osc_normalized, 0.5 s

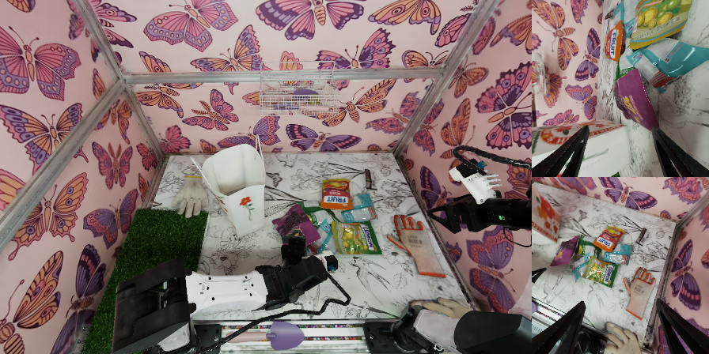R 246 -386 303, 59 25 -77, 37 -93 -2, 94. L 229 -27 124, 82 -28 -49, -54 -12 -84, 81. Camera -52 69 798, 64 0 -77, -1 -100 -1

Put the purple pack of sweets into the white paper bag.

[0.002, 0.000, 0.002, 0.000, 0.000, 0.000, -1.00, -0.004, 0.053, -0.155, -0.027, -0.025, 0.008, -0.86]
